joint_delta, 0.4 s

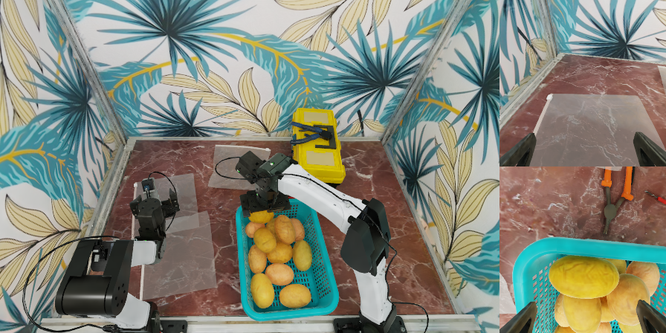R joints 44 118 111 -76 5 34, 312 -13 142, 14 4 -99, 19 -98 -1, 93. L joints -1 87 22 48 -16 -4, 389 342 113, 92 25 -30, 26 -97 -1, 93. Camera -120 49 895, 63 -2 -78, -2 -100 2

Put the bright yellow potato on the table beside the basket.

R502509423589511510500
